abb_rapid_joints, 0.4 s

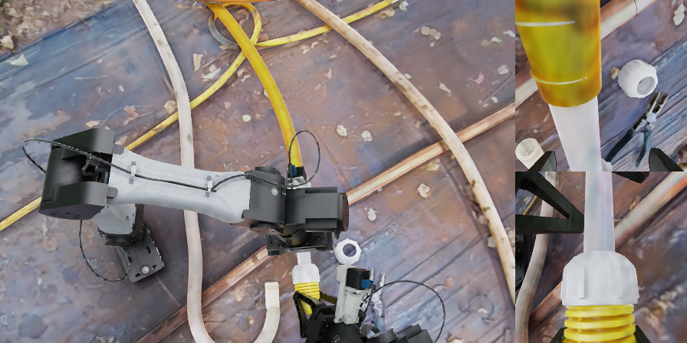R joints -4 104 59 -65 -52 -67, 248 -80 88, -15 80 -58, 74 -30 -60, 42. L joints -30 90 63 -42 6 -95, 292 4 107, 25 -26 -93, 86 -39 34, 66. Camera 150 -75 1003, 13 25 -96, 89 -45 0
T_ROB_R: MoveAbsJ [-4.2,103.7,58.6,-64.6,-52.2,-66.7], vmax, fine, tool0;
T_ROB_R: g_MoveTo 41.9;
T_ROB_L: MoveAbsJ [-30.4,90.2,62.8,-42.5,6.0,-95.3], vmax, fine, tool0;
T_ROB_L: g_MoveTo 66.1;

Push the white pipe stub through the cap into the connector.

T_ROB_R: MoveAbsJ [-4.4,104.1,59.0,-64.7,-53.5,-67.5], vmax, fine, tool0;
T_ROB_R: g_MoveTo 0.1;
T_ROB_L: MoveAbsJ [-40.2,88.4,56.8,-34.9,-3.5,-105.4], vmax, fine, tool0;
T_ROB_L: g_MoveTo 66.3;
